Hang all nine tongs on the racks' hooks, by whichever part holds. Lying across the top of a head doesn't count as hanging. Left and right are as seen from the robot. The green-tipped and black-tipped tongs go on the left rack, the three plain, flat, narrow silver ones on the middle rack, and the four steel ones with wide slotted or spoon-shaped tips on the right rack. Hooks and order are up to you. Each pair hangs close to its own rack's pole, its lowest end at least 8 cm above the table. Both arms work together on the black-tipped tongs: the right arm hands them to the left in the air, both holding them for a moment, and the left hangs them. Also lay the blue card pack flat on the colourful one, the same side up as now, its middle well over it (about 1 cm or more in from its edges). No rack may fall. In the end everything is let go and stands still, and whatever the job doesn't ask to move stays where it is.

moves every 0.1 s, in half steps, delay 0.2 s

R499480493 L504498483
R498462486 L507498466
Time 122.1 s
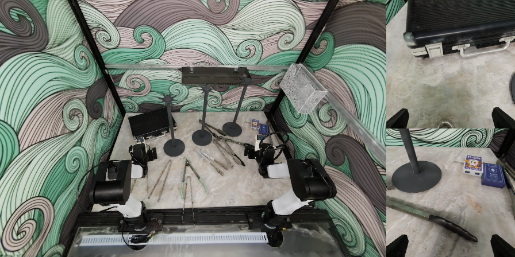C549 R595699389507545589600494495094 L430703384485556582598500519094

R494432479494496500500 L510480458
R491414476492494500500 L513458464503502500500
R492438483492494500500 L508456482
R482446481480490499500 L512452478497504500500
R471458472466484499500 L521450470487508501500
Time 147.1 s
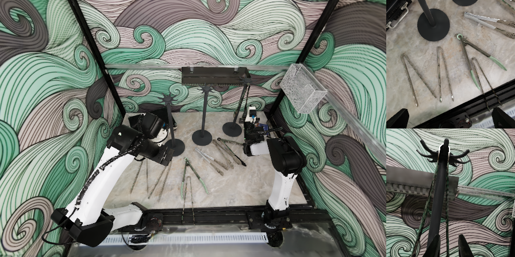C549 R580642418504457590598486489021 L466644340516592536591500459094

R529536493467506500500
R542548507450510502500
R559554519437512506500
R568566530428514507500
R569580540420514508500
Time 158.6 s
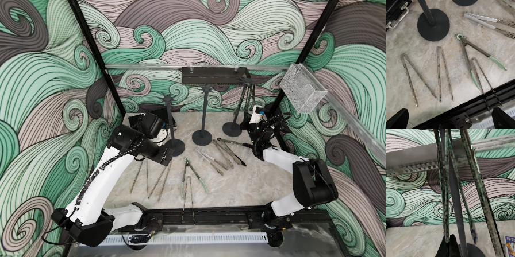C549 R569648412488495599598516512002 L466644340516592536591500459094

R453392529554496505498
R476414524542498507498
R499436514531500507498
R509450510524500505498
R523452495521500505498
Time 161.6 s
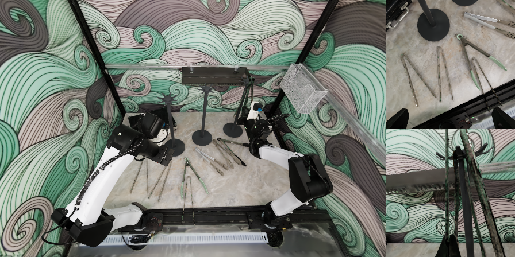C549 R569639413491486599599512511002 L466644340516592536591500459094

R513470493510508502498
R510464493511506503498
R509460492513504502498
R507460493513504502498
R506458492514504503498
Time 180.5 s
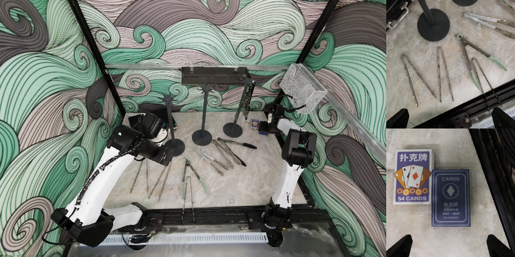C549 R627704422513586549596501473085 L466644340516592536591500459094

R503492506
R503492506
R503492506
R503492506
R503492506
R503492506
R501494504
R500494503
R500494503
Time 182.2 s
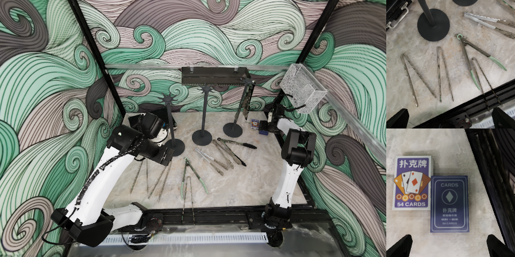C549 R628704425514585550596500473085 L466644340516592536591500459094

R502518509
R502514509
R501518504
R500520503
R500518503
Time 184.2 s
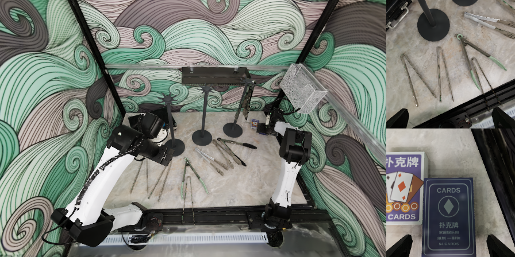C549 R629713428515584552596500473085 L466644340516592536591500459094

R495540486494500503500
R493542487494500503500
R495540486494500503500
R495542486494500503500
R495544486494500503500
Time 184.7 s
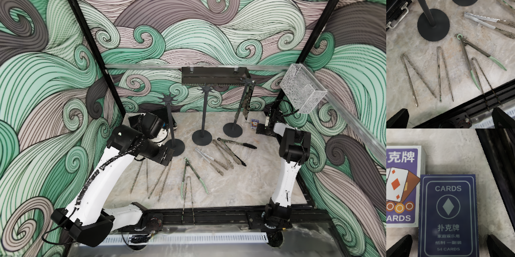C549 R629716428515584552596500473085 L466644340516592536591500459094

R494546484491500502500
R494546481491500502500
R492546477490500504500
R491546476487500504500
R493546474487500504500
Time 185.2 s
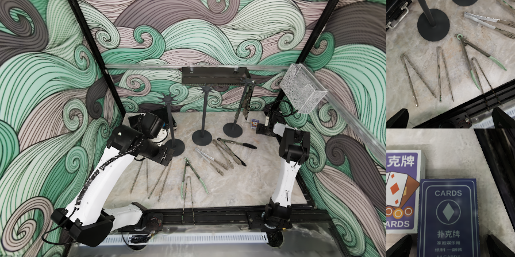C549 R630716429515582555596500473085 L466644340516592536591500459094

R493546474487500504500
R491546473487500504500
R493546474487500504500
R491546473487500504500
R491546473487500504500
R493546474487500504500
R491546473487500504500
R491546473487500504500
R491546473487500504500
R491546473487500504500
R491546473487500504500
R500500500500500500500
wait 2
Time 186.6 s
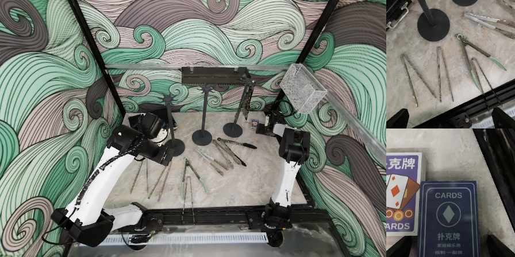C549 R630716430515581556596500473085 L466644340516592536591500459094

hold
R499498499500500500462
R500496500500500500462
R499496499500500500480
R500496500500500500489
R499478499500500500489
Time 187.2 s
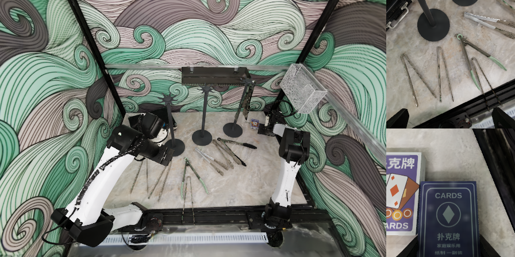C549 R630716430515581556596500473060 L466644340516592536591500459094

R499458499500500500489
R499436501
R496416504
R490402512
R483390523507500499490
R470396544513500496490
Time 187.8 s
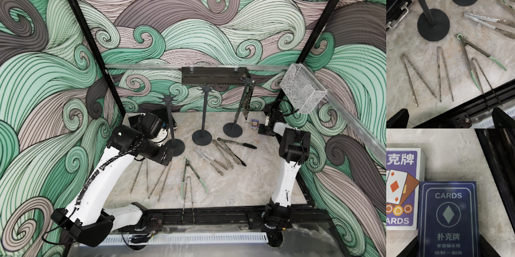C549 R629715428514585551596500473060 L466644340516592536591500459094

R457408556514498498490
R441434563514498498490
R437464561511498500490
R447496552507500502490
R457508542
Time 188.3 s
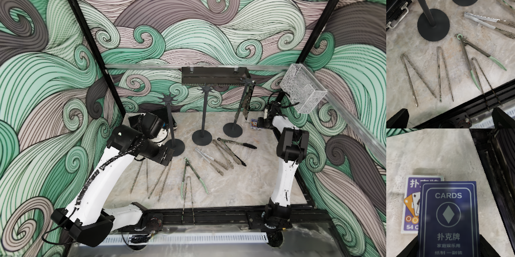C549 R623704436515583554597498476060 L466644340516592536591500459094

R474496534507504502490
R487486528510506502490
R493480525513504499490
R493486522511504500490
R493492522511502500490
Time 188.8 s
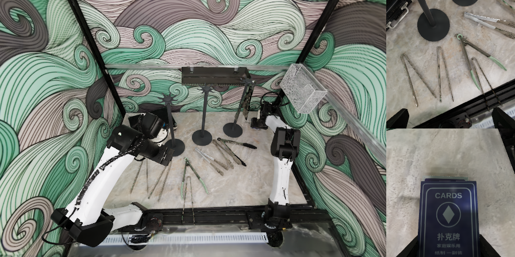C549 R618710439514585552597499476060 L466644340516592536591500459094

R492496521511502500490
R491502517508502500490
R491506514508502500490
R490512512507502502490
R490512509
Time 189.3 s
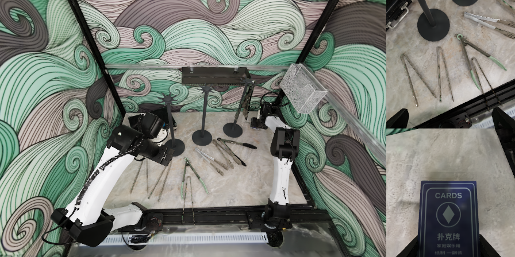C549 R619711441515583554597499475060 L466644340516592536591500459094

R488510505
R490510504
R487510504
R489508502
R489510502
R489510502
R489510502
R489510502
R489510502
R489510502
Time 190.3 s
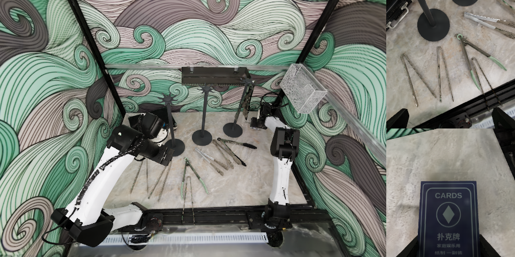C549 R619711442515582556597499474060 L466644340516592536591500459094

R489510502
R487510501499500501524
R489508502500500500524
R487508501499500501517
R487506501
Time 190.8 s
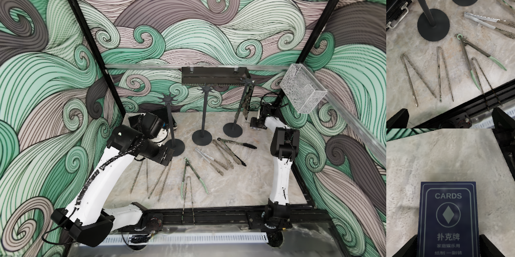C549 R619712442516582556597499474082 L466644340516592536591500459094

R490496504
R491490502
R491490502
R490490504
R491468502
R491446502
R490414498
R489380500508500500500
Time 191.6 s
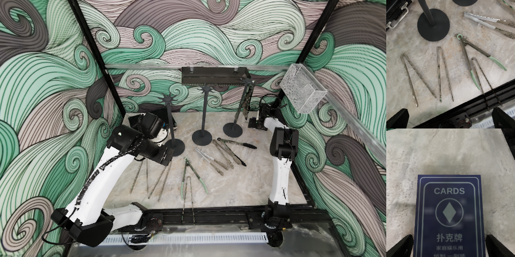C549 R618715440515584553597499474083 L466644340516592536591500459094

R489366488510496502500
R487358474510494502500
R485374451510486505500
R483404429505480506500
R482436421500478508500
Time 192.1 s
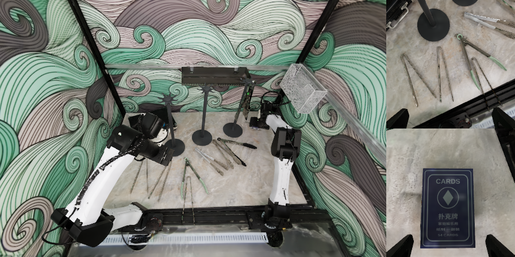C549 R617704436514585551597499475083 L466644340516592536591500459094

R481450426500476508486
R475452428502476509486
R464448422504472507492
R467438449510476507500
R459430461513478505488
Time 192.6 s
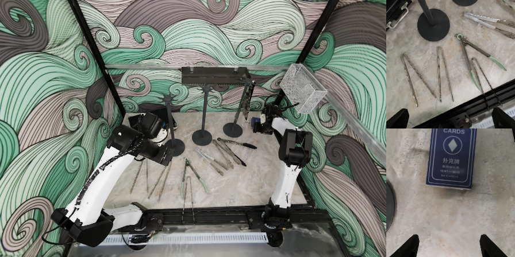C549 R613705416503591542599502487069 L466644340516592536591500459094

R451430461513480505488
R439436445510478505493
R445438458510482505500
R434436463511480503490
R427438461508480503490
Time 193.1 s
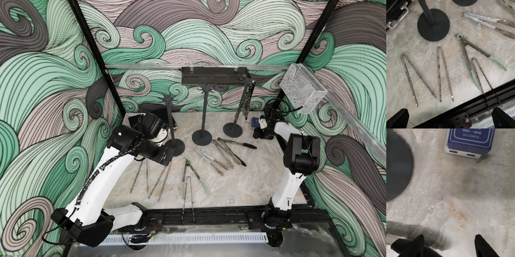C549 R607701405497591541600505497058 L466644340516592536591500459094

R419442450507480505495
R431442460508484503500
R431446463506484503489
R426452464503484503489
R415456458499484501494
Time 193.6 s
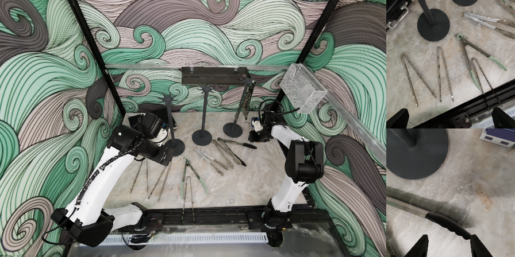C549 R594696397493591541600505507044 L466644340516592536591500459094

R429460462500488500500
R431462466497490500489
R429466470496490498489
R421468470493488495494
R430464480497490497500
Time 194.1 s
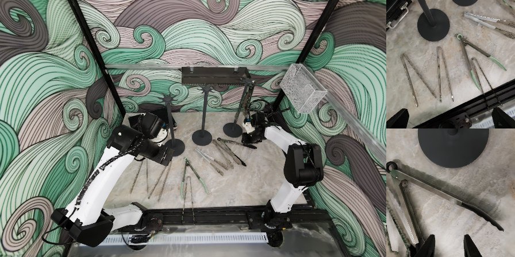C549 R580696391490593535598504518028 L466644340516592536591500459094

R431468493494490497495
R431478498493492495495
R419488498488490492500
R432492491489490494500
R437496490487492495500
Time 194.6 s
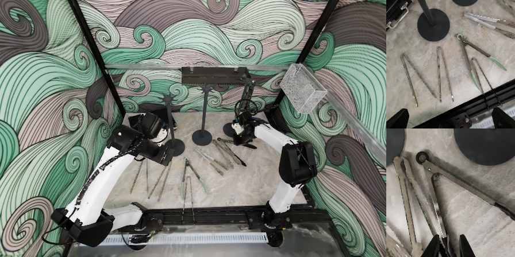C549 R564695389490596528596502528023 L466644340516592536591500459094

R445498493489494494500
R446500498490494495500
R455496495493494495500
R466498493494496497500
R476496498
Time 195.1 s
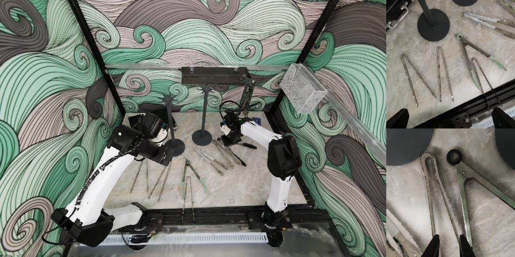C549 R552699388493598518593500536023 L466644340516592536591500459094

R479496501499500499500
R477496502
R476494503500498500500
R481488503
R486486505
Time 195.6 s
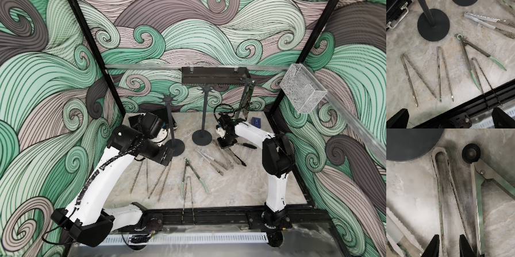C549 R549703387495599515593499538023 L466644340516592536591500459094

R488488505
R488492505
R488494505
R489492502
R490490501
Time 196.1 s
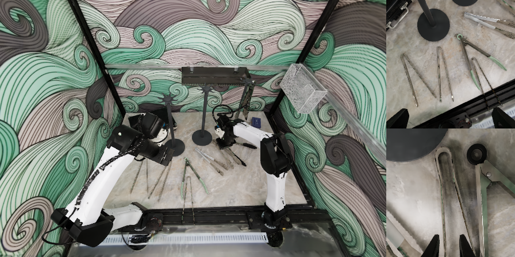C549 R548705387495599515592499538023 L466644340516592536591500459094

R492490500
R493490498
R493490498
R493488498
R493490498
R493490498
R493490498
R493490498
R493490498
R493488498
R493488498
R496490498
R497490500
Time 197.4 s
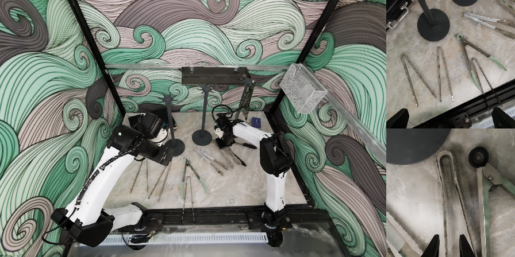C549 R547705388495599515593499538023 L466644340516592536591500459094

R497490500
R497490500
R497490500
R497490500
R497490500
R500490500
R500490500
R500490500
R500490500
R500490500
R500494497
R500498494501498501500
R500502492
R502506490
R500508489503496503500
R497502494504496504500
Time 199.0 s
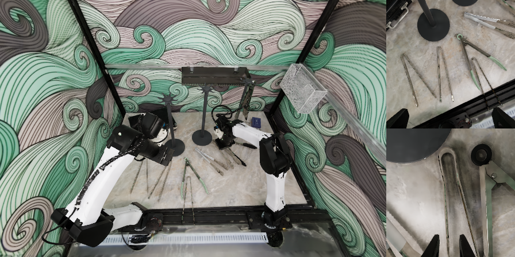C549 R547706386495599514593499538023 L466644340516592536591500459094

R496502498504496504500
R494500503507496505500
R496500501506496503500
R496506498504496504500
R496506501504496504500
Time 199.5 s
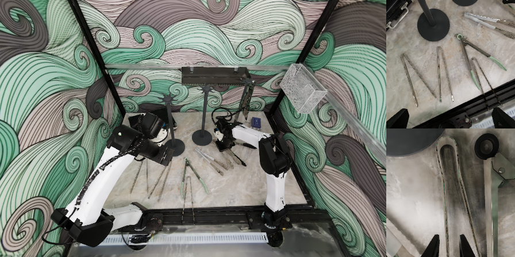C549 R548709385495599514593499538023 L466644340516592536591500459094

R496506501504496504500
R496508501
R497512500
R497514500
R499516499
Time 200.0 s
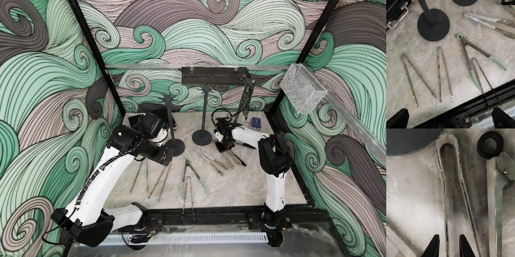C549 R548711385494599515593499538023 L466644340516592536591500459094

R497518500
R499518499
R499522499
R499524499
R500526497
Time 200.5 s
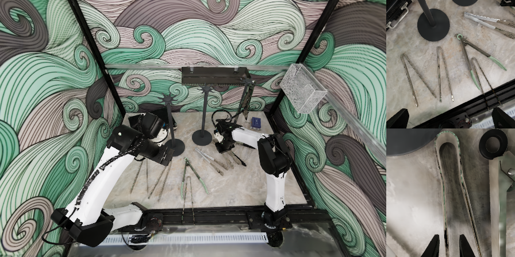C549 R547713386494598517593499538023 L466644340516592536591500459094

R499530496
R500534494
R500534494
R500538494
R500540494
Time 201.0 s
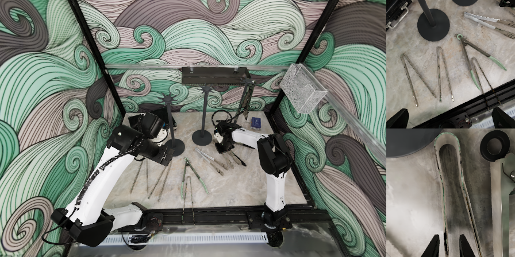C549 R547714386493598518593499538023 L466644340516592536591500459094

R500538494
R500538494
R500538494
R500500500500500500500
hold
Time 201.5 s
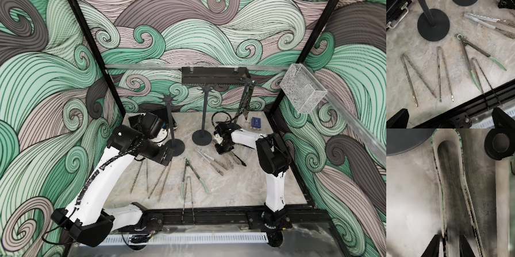C549 R547716386493598518593499538023 L466644340516592536591500459094

R500500500
hold
R499498499497498500477
R499494499496496498477
R500496500496496498492
hold
R500480500
R499458501
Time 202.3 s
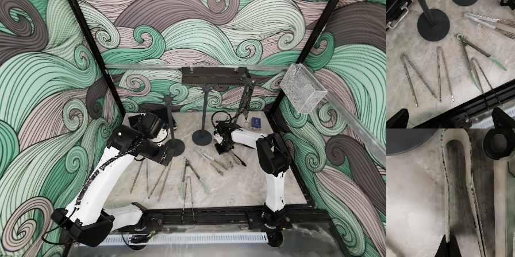C549 R547715386494598517593499538003 L466644340516592536591500459094

R500416506506498503498
R501382510512498508498
R509348519529502514498
R514324530543504520498
R519332542558508525498
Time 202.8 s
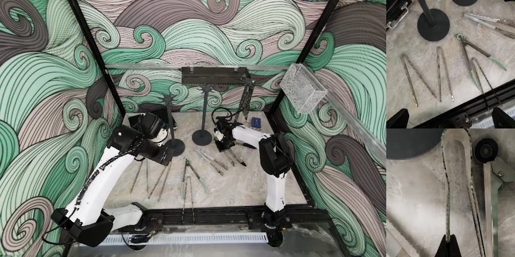C549 R547703387493598519593499538003 L466644340516592536591500459094

R528352551567512528498
R529370558572512529498
R528374566575514529498
R525352577582516530498
R526328582589516532498
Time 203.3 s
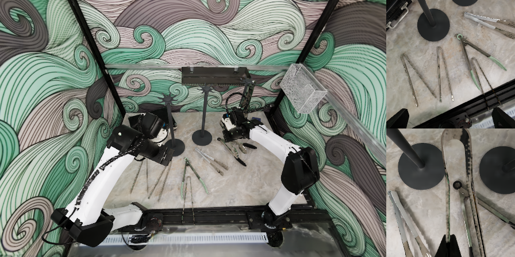C549 R551677392481583553594501533003 L466644340516592536591500459094

R529306579593516534498
R532296574593518534498
R534292567593518534498
R534294558593516534498
R532308555589516532498
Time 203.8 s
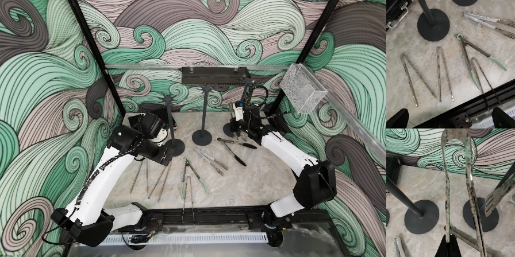C549 R556651405476547585597504525003 L466644340516592536591500459094

R530318551585514531498
R522352559573512526498
R514390569560510521498
R508430568540508514498
R507444558532506511498
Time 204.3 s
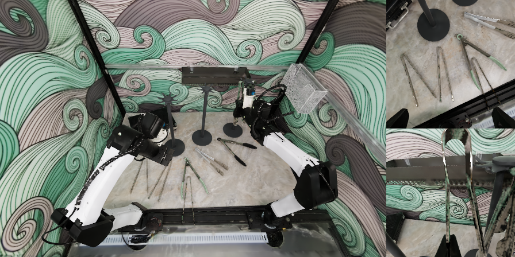C549 R558629417479508597597510520003 L466644340516592536591500459094

R518438538528504510498
R530434527528504507498
R542438510525502507498
R545444499524500505498
R546450493520500504498
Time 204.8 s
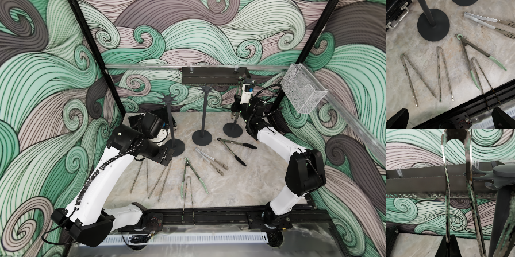C549 R561629425482503598598511518003 L466644340516592536591500459094

R547452489520500504498
R551454488518500502498
R550450487520498504498
R550446489520498504498
R550446495520498504498
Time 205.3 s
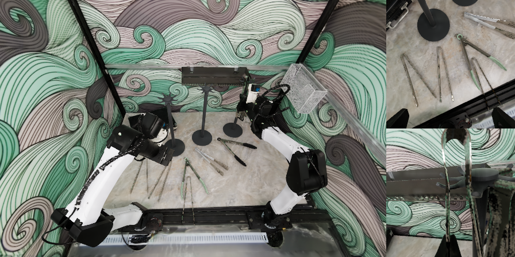C549 R568630426481502598598512518003 L466644340516592536591500459094

R544448500518500502498
R537450502518500502498
R527450497518500502498
R523450492518500502498
R523450466518500502498
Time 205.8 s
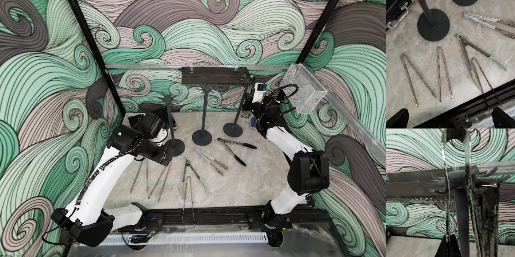C549 R574629427481502598597512519003 L466644340516592536591500459094

R524450440518500502498
R525450420520500501498
R526444419520502501498
R510440440521508502498
R495442459520512501498
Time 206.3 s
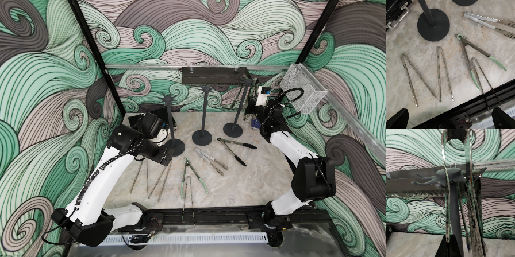C549 R578629418482502598598513518003 L466644340516592536591500459094

R482452487517520501498
R470460503514526501498
R484468515514524501498
R502474526514520501498
R516474521516516499498
